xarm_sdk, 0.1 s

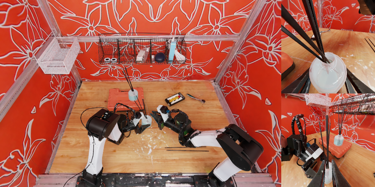R 322 -1 165, 62 78 -11, 79 -62 4, 16. L 345 35 40, 41 -90 -18, -91 -41 0, 68. Camera -130 69 877, 65 0 -76, 0 -100 0
right.set_servo_cartesian([322.2, -1.5, 164.7, 159.5, -83.6, 72.4])
right.set_gripper_position(145)
left.set_servo_cartesian([344.7, 35.3, 40.0, 178.7, -79.9, -64.2])
left.set_gripper_position(621)

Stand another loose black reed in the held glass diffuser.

right.set_servo_cartesian([301.4, -21.5, 157.2, 158.6, -75.5, 76.8])
right.set_gripper_position(148)
left.set_servo_cartesian([344.8, 35.3, 40.0, 178.6, -79.9, -64.2])
left.set_gripper_position(544)
